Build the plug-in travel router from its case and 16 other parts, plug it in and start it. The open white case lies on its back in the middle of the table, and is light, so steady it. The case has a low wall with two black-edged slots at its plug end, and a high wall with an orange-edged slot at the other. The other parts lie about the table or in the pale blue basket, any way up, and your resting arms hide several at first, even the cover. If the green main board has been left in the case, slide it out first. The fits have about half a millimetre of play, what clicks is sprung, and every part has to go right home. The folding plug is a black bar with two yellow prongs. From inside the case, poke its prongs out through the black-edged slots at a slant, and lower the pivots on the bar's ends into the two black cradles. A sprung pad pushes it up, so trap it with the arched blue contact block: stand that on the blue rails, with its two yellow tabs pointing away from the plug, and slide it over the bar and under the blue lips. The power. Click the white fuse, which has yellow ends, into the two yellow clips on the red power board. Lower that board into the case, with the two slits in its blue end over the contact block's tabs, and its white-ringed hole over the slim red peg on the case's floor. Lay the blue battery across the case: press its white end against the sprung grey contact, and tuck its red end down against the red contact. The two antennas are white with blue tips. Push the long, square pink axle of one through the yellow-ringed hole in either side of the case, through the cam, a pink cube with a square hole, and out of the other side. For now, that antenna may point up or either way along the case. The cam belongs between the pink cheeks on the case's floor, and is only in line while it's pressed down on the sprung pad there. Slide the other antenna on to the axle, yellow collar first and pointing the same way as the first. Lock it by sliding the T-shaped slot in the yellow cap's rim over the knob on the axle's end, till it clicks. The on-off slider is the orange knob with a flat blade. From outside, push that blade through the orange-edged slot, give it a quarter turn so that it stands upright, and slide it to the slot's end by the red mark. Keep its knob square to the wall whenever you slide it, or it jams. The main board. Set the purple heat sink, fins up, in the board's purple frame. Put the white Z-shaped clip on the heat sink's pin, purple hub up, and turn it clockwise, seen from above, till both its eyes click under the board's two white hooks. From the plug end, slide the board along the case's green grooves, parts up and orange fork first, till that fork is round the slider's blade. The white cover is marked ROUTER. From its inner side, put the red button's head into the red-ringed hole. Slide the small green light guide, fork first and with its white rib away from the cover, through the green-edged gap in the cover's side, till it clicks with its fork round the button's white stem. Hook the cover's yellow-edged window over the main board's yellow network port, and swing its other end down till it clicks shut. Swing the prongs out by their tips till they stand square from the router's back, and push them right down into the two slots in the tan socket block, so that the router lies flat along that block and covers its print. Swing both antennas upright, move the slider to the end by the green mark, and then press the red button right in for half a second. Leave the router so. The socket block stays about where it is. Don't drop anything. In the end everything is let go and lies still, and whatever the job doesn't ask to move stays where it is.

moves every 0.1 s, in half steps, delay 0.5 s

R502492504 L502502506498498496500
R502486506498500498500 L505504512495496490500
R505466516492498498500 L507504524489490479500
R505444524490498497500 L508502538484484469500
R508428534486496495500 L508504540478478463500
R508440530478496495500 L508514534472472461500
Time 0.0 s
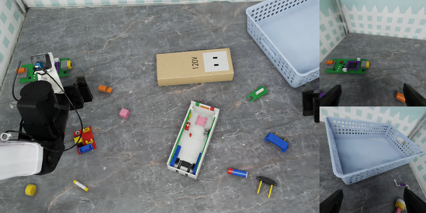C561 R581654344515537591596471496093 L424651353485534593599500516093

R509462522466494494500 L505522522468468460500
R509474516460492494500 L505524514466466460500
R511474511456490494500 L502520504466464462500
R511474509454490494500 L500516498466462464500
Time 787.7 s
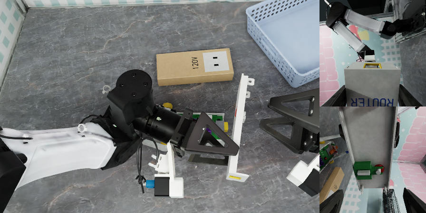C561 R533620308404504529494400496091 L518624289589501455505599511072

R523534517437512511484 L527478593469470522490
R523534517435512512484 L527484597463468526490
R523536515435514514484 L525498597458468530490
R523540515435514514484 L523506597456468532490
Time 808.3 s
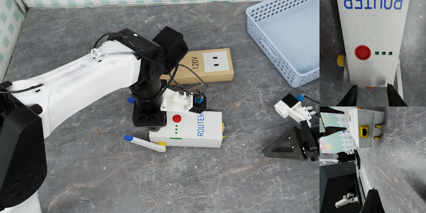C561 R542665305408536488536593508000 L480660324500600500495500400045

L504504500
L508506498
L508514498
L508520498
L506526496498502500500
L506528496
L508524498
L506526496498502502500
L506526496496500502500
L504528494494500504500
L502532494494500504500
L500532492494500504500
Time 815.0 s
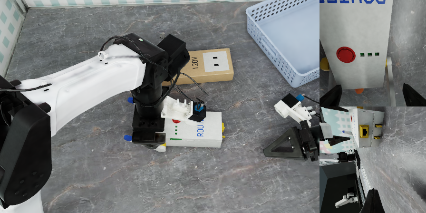C561 R542665305408536488536593508000 L480663320497600493494493400092

L557456521512498431500
L557454525514500429500
L553454525516502429500
L553454525518504429500
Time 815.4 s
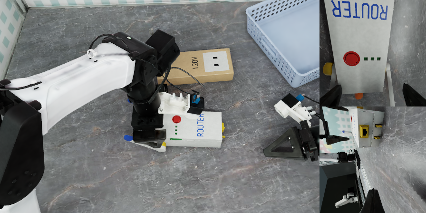C561 R542665305408536488536593508000 L482663321513599490498490401092

L551460521518506433500
L549462517519508439500
L549460515520508453500
L545456516518508463500
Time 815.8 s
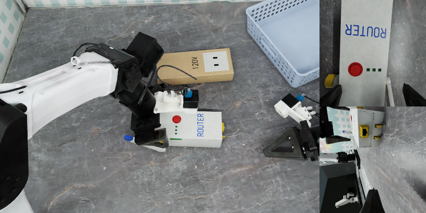C561 R542665305408536488536593508000 L487663321539592490500490401092

L541458514517506473500
L535464512513504479500
L528470506509504483500
L526472505507504486500
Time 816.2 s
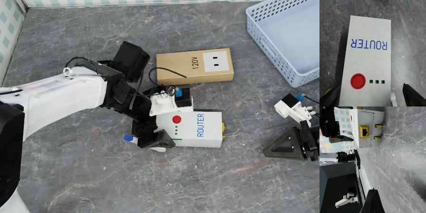C561 R542665305408536488536593508000 L491666322560580493499492400092

L522476503505502488500
L518478503503502488500
L514480501503502490500
L512480503503502490500
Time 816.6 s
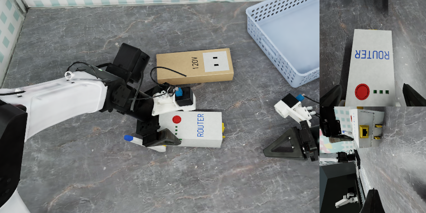C561 R542665305408536488536593508000 L494665323566575495496497400092

L512480501503500490500
L512478503503500490500
L512478501503502490500
L512476503504502492500
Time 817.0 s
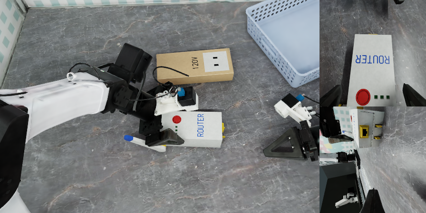C561 R542665305408536488536593508000 L496664324567574496496499400092

L508480504504502494500
L506482504
L504484506
L502484506
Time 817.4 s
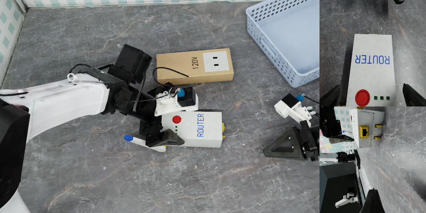C561 R542665305408536488536593508000 L496664323568573496496499400092

L502486506
L502486506
L502490504
L502494504
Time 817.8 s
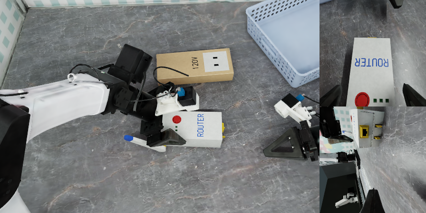C561 R542665305408536488536593508000 L497664323570572495495499400092

hold
hold
hold
hold
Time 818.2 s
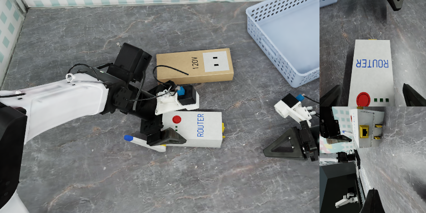C561 R542665305408536488536593508000 L497662323570571496495500400092

hold
L498504498
hold
hold
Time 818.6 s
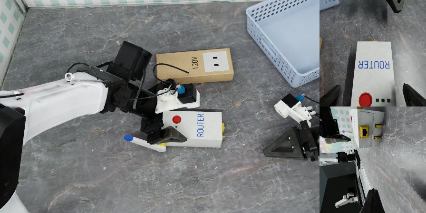C561 R542665305408536488536593508000 L497661324571571497495501400092

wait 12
L504508498
L510512497
L524524497
L530534498500498504500
L528538502
L522544505
L519540509
L517536509
L514532507
L510530507
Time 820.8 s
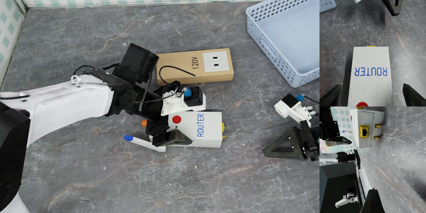C561 R542665305408536488536593508000 L501662322570571496493501400092

L510532507
L510536505
L508532504
L506528504
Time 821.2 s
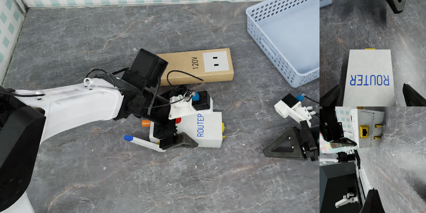C561 R542665305408536488536593508000 L504666322570572496494501400092

L504526506
L502526504
L500526504
L500524504
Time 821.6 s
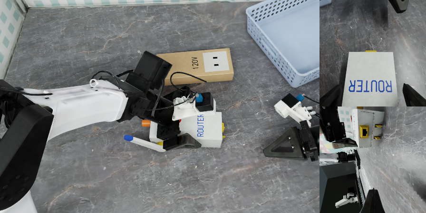C561 R542665305408536488536593508000 L506668322570572496494501400092

L500524504
L500524502
L498520502
L498510500
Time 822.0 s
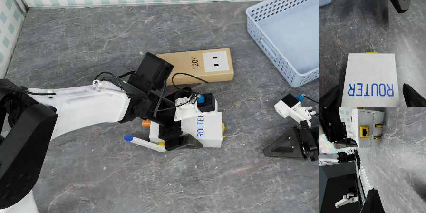C561 R542665305408536488536593508000 L507668322570571497494501400092

hold
hold
hold
hold
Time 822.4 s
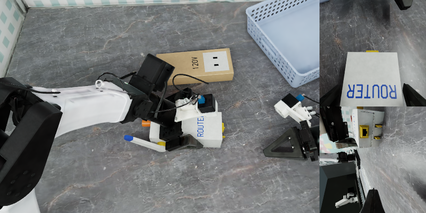C561 R542665305408536488536593508000 L507670323569572497495501400092

hold
L500502500500502502460
L500500500500502500460
L500500500500502500460
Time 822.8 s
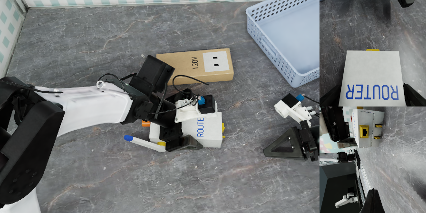C561 R542665305408536488536593508000 L507671323569572497495501400092

L500500500498502500460
L500500500498500500460
L500500500498500500460
hold
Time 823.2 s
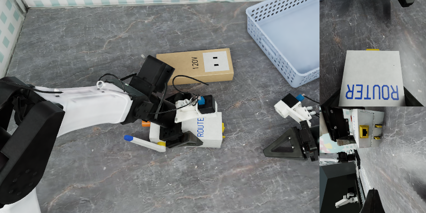C561 R542665305408536488536593508000 L506671323569572497495501400073

hold
hold
hold
hold
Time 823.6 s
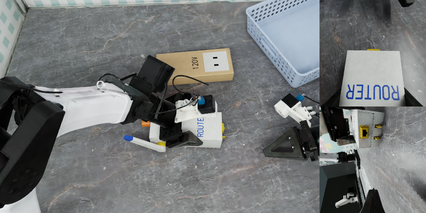C561 R542665305408536488536593508000 L506671323569572497495501400072

L500498498
L500488498
L500478498
L500464498
L500448498
L502444500
L502442502506502498490
L504444504508502496490
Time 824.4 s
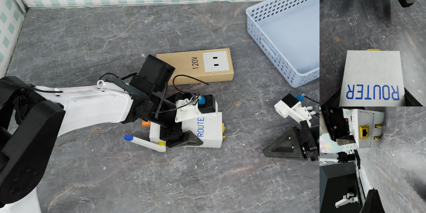C561 R542665305408536488536593508000 L507671323569572497495500400072

L504444508510500493490
L507446510512500491490
L509446512514500491490
L509446512513500489490
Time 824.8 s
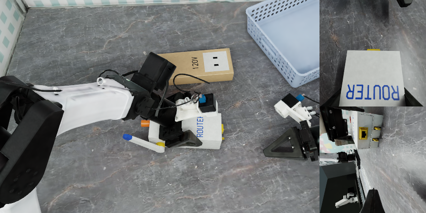C561 R542665305408536488536593508000 L506670322567574494495496400072

L509446514513500489490
L511448513513500489490
L513458513513500489490
L511472511510500491490
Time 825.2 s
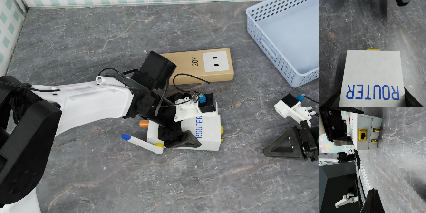C561 R542665305408536488536593508000 L505670321566575492495494400072

L509488510506500494490
L506496508
L506498506
L506498504
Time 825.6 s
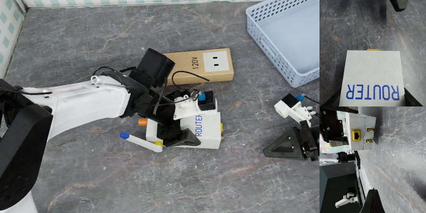C561 R542665305408536488536593508000 L505666321567574494495496400072

L504500502
hold
hold
hold
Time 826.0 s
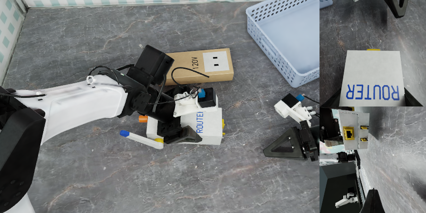C561 R542665305408536488536593508000 L506664322568573496495499400072

hold
hold
hold
hold
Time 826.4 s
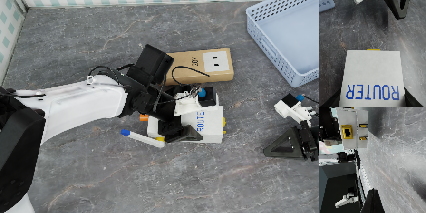C561 R542665305408536488536593508000 L506663323569573497495501400072

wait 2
R500498504506498498500 L496496502498502500490
R498494506512496497500 L490490505498504498490
R497486518526494493500 L486472505496512494490
R496478528542492490500 L480458505493516490490
R494468538553492487500 L476444505493520488490
R492466542555492487500 L476442495491522486490
R490466545553492487500 L475444485489522485490
R488468545553492487500 L475444479487522485490
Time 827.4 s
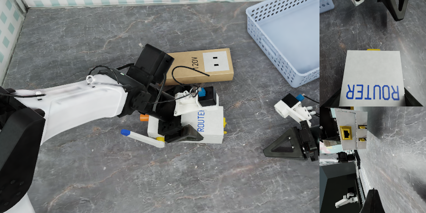C561 R542665306408537488536593509000 L506662323570572496494500400072

R486462547555492487500 L473442477485520483490
R485456549557492487500 L475438479487518483490
R481450549559492489500 L475436479487518481490
R479446549560494491500 L477436477487516481490
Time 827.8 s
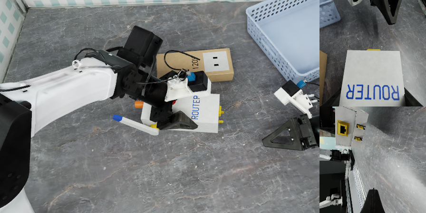C561 R540659310410544494539586532000 L504654326574567491487500401072

R474442547560494493500 L477434477487514479490
R470436546560492493500 L477434477487512479490
R466434538560492495500 L477436477487512479490
R464430536560492497500 L479434479487510479490
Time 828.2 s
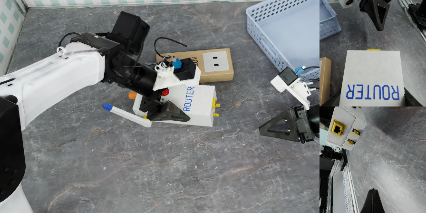C561 R538654314413549501542573555000 L500645327578560484480500402072

R460422532562492499500 L483446477487508481490
R457418528562492501500 L487460477487506485490
R455416520560492503500 L493476474487506491490
R459420516556494505500 L495480478488504493490
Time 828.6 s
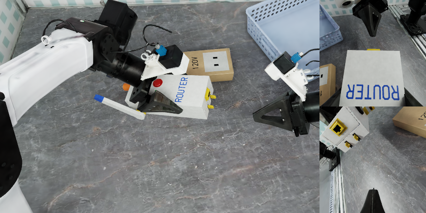C561 R534645319414550510540554574000 L497636327582553480476501403072

R469438514544496506500 L497480482490504493490
R473446513538498506500 L497482484490502495490
R475452511534500506500 L497482484490502495490
R474452509532500506500 L497484484490502495490
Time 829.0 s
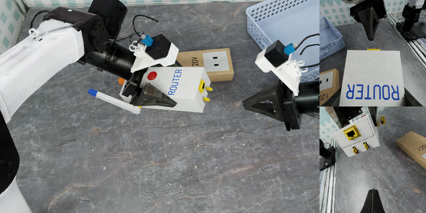C561 R527634320414547517535531588000 L495630328585547478473503404072

R476452509532500506500 L497486486492502494490
R485462513526502505500 L497490490494502496490
R485474515520502505500 L498494494
R483480515516502503500 L498496496
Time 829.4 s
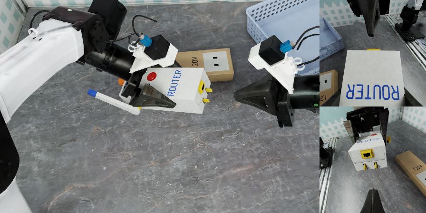C561 R522626320412542522530515594000 L495630327586546476472502404072

R479482515516502503500
R479484515516502503500
R483484517514504505500
R485490519512504503500
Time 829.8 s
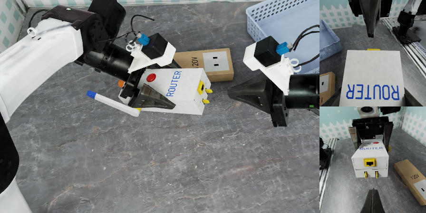C561 R519622319411538524528506596000 L495628325586543474471500404072

R487492519510504503500
R489492519510504503500
R491492519508504504500
R493492516508504504500
